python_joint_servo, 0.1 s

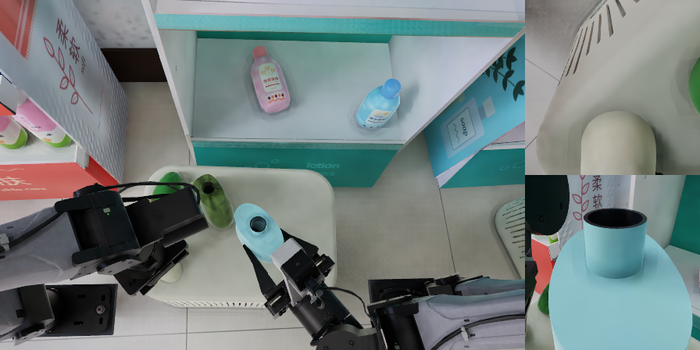R joints 102 74 17 40 64 15, 86 -23 155, 79 60 -15, 61 -79 3, 43. L joints -66 75 41 -54 7 -109, 66 133 51, -9 -8 -99, 68 -73 0, 39. Camera 5 9 703, 31 -6 -95, -2 -100 5
right.servo_j([1.778, 1.299, 0.300, 0.691, 1.111, 0.259])
right.gripper.move(0.043)
left.servo_j([-1.158, 1.302, 0.718, -0.936, 0.129, -1.906])
left.gripper.move(0.039)

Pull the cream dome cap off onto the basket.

right.gripper.move(0.000)
left.servo_j([-1.152, 1.297, 0.711, -0.921, 0.165, -1.914])
left.gripper.move(0.000)
